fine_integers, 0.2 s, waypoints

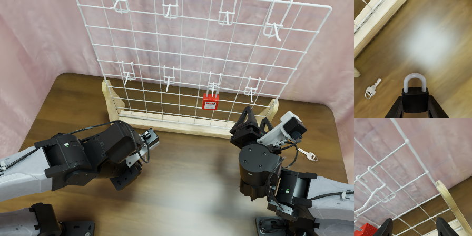R 235 -205 200, 97 -24 -8, -24 -79 -56, 58. L 157 108 102, 33 -28 -90, -80 -59 -11, 31. Camera -83 -1 720, 52 -1 -85, -2 -100 0
23547,-20489,20002,-19562,8708,-19543,5788,15654,10766,10151,26369,-13743,6652,3109

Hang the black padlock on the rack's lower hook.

23131,-25254,19543,-19270,11668,-18506,5770,17757,9309,12610,26075,-11984,9800,2090
